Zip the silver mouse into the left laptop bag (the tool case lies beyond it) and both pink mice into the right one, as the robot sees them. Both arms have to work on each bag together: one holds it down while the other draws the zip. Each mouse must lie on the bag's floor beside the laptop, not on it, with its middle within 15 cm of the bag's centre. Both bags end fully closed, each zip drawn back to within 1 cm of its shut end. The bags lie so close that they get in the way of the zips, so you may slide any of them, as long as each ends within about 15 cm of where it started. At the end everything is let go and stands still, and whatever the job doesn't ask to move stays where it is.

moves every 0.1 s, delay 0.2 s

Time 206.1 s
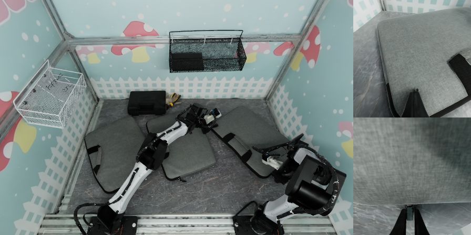C552 R625723324502600496584501554008 L561714400585547521524500403000

R510503517508501498493 L485556489487496512500
R509503517508501498493 L485555489487496512500
R509503517508501498493 L485555489487496512500
R505502509504500499493 L489541492491497509500
R501500501500500500493 L493527495494499505500
R500500500 L494525495495499505500
R500500500500500500514 L497513498497499503500
R500500502501500500509 L499502500499500501500
R501499502502500500514 L499495500500500500500
R497498500501500501506 L499488500
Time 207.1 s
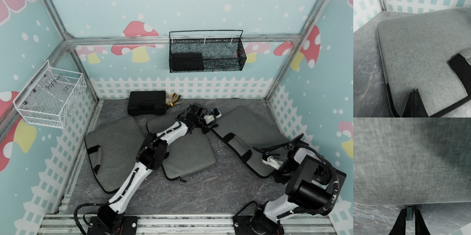C552 R625723324502600496584500554009 L561714400585547521524500403000

R496491499503500500500 L498475500501499500500
R495485498504500499500 L497462500
R491472495504500503500 L488457501502497499517
R486464490501499507500 L478451501504496497517
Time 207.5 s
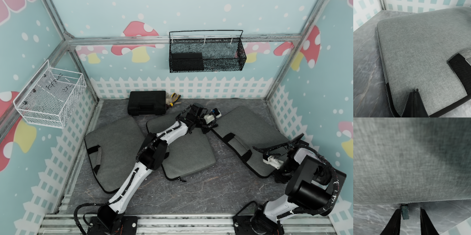C552 R626722325506600498584496554023 L561714400585548521524499403000

R485471489499499509500 L481451502506496496513
R484468497504499512516 L478449505508496494522
R482466502508499515516 L474447509509496493522
R483462507512499516509 L471445508509496493511
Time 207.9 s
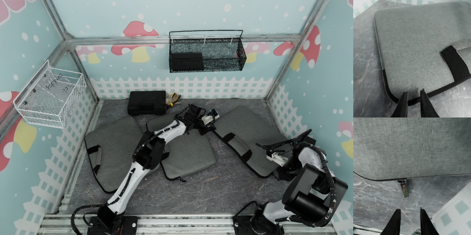C552 R627713325506600502584494554027 L555714396582554520526495404022

R481460514514498515540 L468437509511495492527
R477463516513497515540 L467435508512496491527
R475466516511497515533 L469437506512496492514
R478476511508498513514 L481441508512498491500
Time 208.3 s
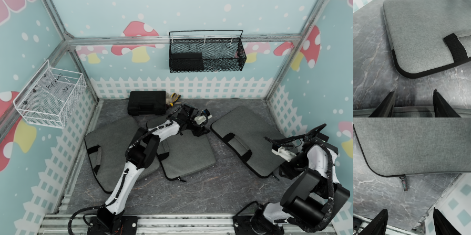C552 R626702328498599513585495552068 L544713395579557522532492405058

R481486505505498510507 L486444508513499492527
R484495500502498508500 L488448506512499492527
R486496499502498507500 L487450504511500493514
R488496500502499506500 L487448506512500492500
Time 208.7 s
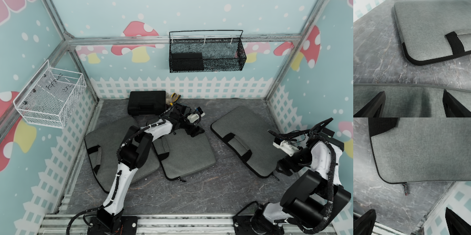C552 R623695332491598520585497553091 L535710395578557526536493407085

R489496500502499505500 L490447508513500492500
R492497500502499504500 L493448506512501492500
R495497500502499502500 L495449505512501492500
R497498500 L495450505512501492500
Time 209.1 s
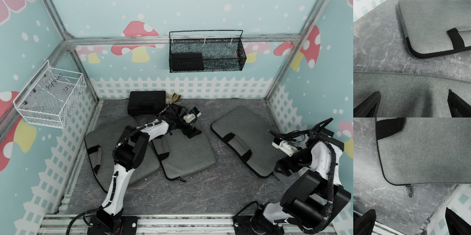C552 R621695331487597520584500554091 L530709395577557528538492408091

L494451504512501492500
L496451506512501492500
L499451506512502492500
L502452506512502492500
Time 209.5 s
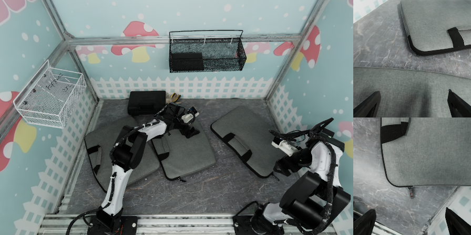C552 R620694332486597522584500554091 L528708394577557528540492408091

L503452505512503492500
L503452505512503492500
L503452505512503492500
L503456505511502493500
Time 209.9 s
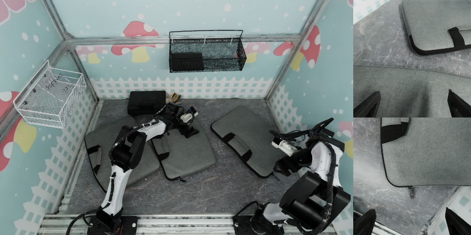C552 R620694332486596522584500554091 L527707395577557529540493409091

L503468504509501495500
L502485502504501498500
hold
L500507500
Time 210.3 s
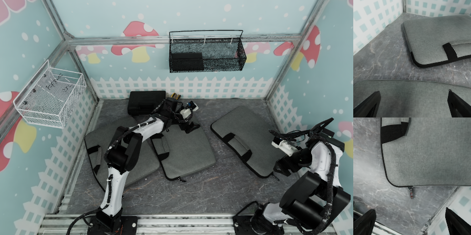C552 R620694332486596522584500554091 L528696396581549533538499408091

L499507500
L499507500
L500507500
L499506500
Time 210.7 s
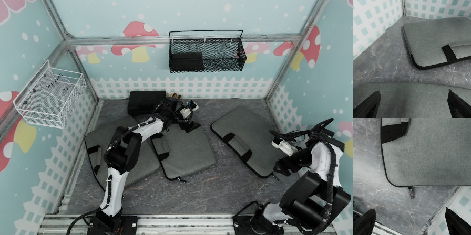C552 R620694332485597522584500554091 L528694396582547533537500407091

L500505501
L500504501
L500503502
L500503502
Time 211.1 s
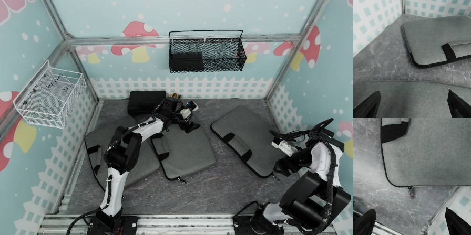C552 R620694332485597522584500554091 L528695396581549532537499407091

L500503502
L500503501
L500502501
hold
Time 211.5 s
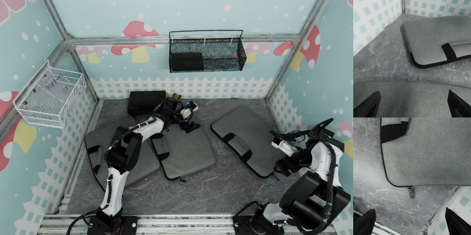C552 R620694332486597522584500554091 L528695396581549532537499407091

hold
hold
hold
hold
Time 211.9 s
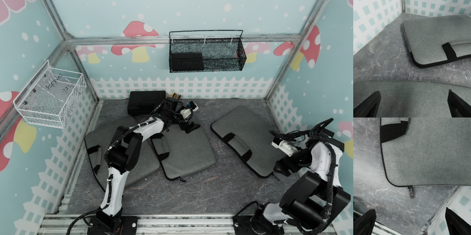C552 R620694332486597522584500554091 L528696396581549532537499407091

hold
hold
hold
hold
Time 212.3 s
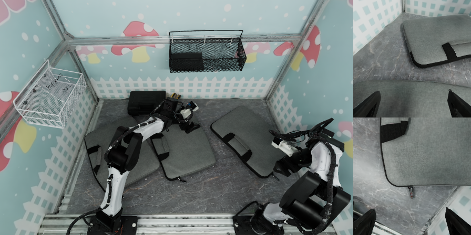C552 R620694332486597522584500554091 L528696396581549532537499407091

hold
hold
hold
hold
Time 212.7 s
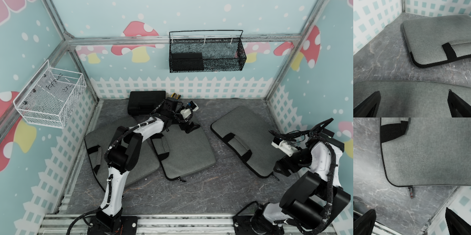C552 R620694332486597522584500554091 L528696396581549532537499407091

done
